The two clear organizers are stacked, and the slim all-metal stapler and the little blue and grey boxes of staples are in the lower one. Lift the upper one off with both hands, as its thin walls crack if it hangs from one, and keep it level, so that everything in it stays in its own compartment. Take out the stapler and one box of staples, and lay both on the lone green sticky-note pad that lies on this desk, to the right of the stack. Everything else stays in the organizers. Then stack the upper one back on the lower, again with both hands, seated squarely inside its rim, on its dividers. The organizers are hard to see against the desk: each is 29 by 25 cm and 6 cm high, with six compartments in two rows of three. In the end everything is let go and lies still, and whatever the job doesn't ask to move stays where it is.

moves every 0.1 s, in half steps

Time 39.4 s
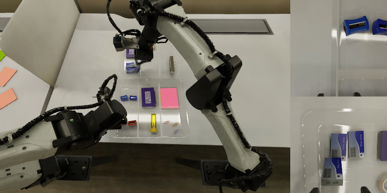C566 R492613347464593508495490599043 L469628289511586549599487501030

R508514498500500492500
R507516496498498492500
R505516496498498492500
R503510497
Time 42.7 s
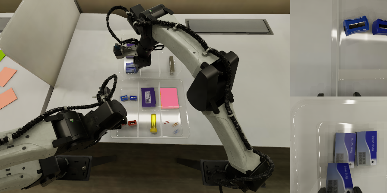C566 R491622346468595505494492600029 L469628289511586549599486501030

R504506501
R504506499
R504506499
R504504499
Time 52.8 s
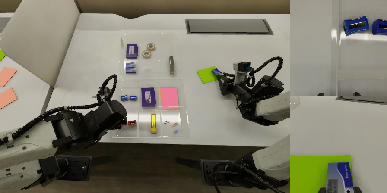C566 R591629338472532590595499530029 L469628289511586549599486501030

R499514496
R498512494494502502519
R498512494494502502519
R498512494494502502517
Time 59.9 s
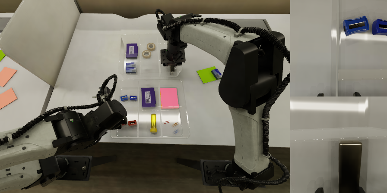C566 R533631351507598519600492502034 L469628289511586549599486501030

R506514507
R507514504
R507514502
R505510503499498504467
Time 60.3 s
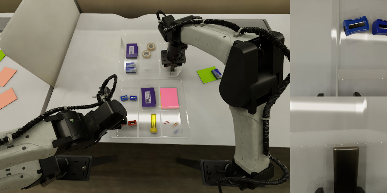C566 R534633351507598519600493502026 L469628289511586549599486501030

R499502502499498504467
R496498501501498504484
R496498499501498502483
R496498499501500502483
R496478495
R495458491
R495434489
R495410489
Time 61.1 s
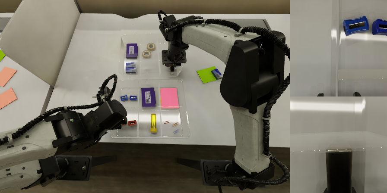C566 R534633351506598518600494503018 L469628289511586549599486501030

R493388492
R494370495507500504490
R497366490507500504490
R501366483
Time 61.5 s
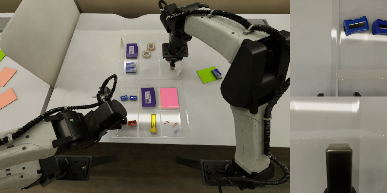C566 R533623352504598519600495503018 L469628289511586549599486501030

R513370481505512503490
R528376481505522503490
R548404477504536501490
R565426479504548501490
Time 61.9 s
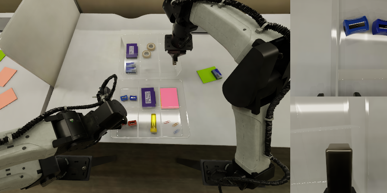C566 R535613352504598519600496496018 L469628289511586549599486501030

R574440482504556501490
R578452483504560501490
R577460485504562499490
R576464483505562496490
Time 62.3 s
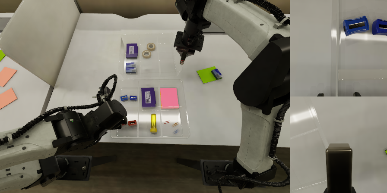C566 R545612350507598516595498470018 L469628289511586549599486501030

R575462486507562496490
R575458486509562495490
R575454492511562497490
R575454494511562495490
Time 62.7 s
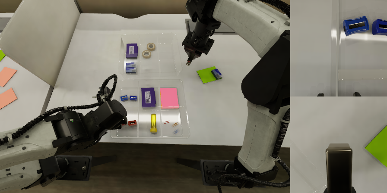C566 R555614349511599512584497446018 L469628289511586549599486501030

R575456494511560495490
R577460492509560495490
R576462488507560494490
R575464486507562494490
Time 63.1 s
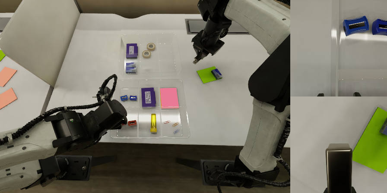C566 R565614350513599510566499425018 L469628289511586549599486501030

R575472484507562494490
R575482480504562493490
R567498480502554493490
R555502488506546492490
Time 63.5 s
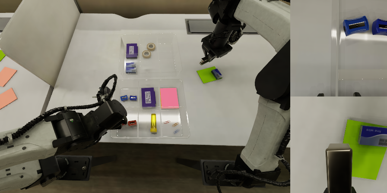C566 R574618348515599505545497411018 L469628289511586549599486501030

R542502494508536491490
R529492498508526491490
R522488504510518491490
R520488503508514491490
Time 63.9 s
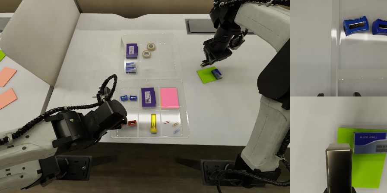C566 R576622347516599504536498407018 L469628289511586549599486501030

R520492498506512492490
R520490498506512492490
R520490498506510492490
R519490501506510492490
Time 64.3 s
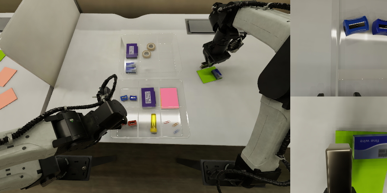C566 R577625347516599503534498406018 L469628289511586549599486501030

R517488501506510492490
R517484501506510492490
R516482499503508491490
R516478497503508491490
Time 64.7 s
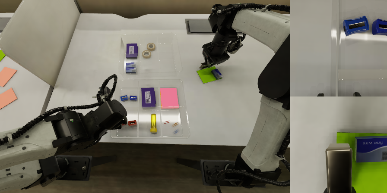C566 R577627347516599505533499406018 L469628289511586549599486501030

R518478497503508491490
R517478495503508491490
R517478495502508491490
R515476495502506493490
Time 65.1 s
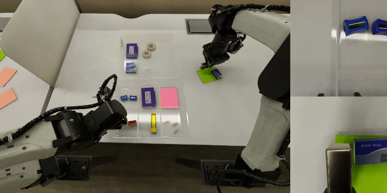C566 R578627347518598505532499405018 L469628289511586549599486501030

R511476497503504495490
R507478496
R503480495
R499486496
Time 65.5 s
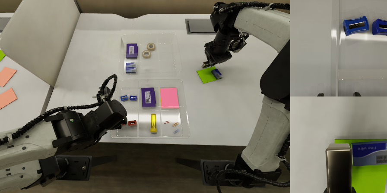C566 R579624347520598506530500405018 L469628289511586549599486501030

R499494496
R497500497
hold
hold
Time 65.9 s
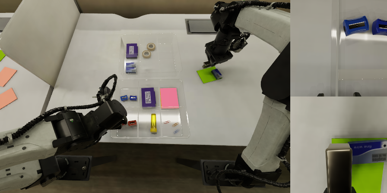C566 R579624347520598505530499405018 L469628289511586549599486501030

R497502503
R497502503
R497502503
R497502503
R499502502
R497502503
R499502502
R495514506
R492524507
R492526507
R492534507
R493540504
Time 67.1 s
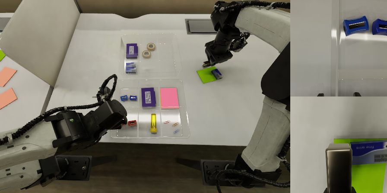C566 R579624348520598506530500405018 L469628289511586549599486501030

R492546502
R493548498
R494550495
R496552493
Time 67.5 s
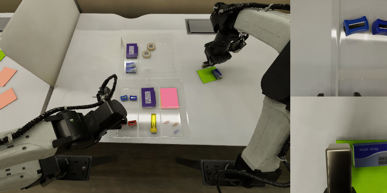C566 R579626348520598507530501405018 L469628289511586549599486501030

R495554491
R496548493
R495542497
R496536499
